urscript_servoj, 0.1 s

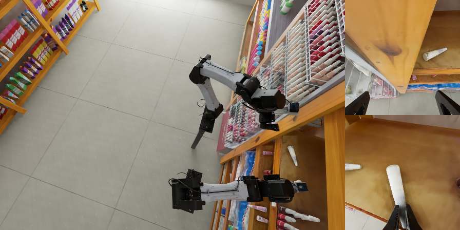R joints 20 70 51 -13 1 0, 365 -98 233, 80 28 -52, 34 -94 1, 11. L joints -23 52 64 -50 -19 -14, 271 169 309, 82 -1 -58, -1 -100 0, 95. Camera -101 -240 1019, -12 37 -92, 95 30 0
servoj([0.3507, 1.2205, 0.8939, -0.2264, 0.0102, -0.0048]) # right
rq_move(224) # right
servoj([-0.4100, 0.9139, 1.1227, -0.8665, -0.3247, -0.2474]) # left
rq_move(0) # left

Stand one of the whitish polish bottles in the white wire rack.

servoj([0.3542, 1.1933, 0.9546, -0.3268, 0.0137, -0.0002]) # right
rq_move(255) # right
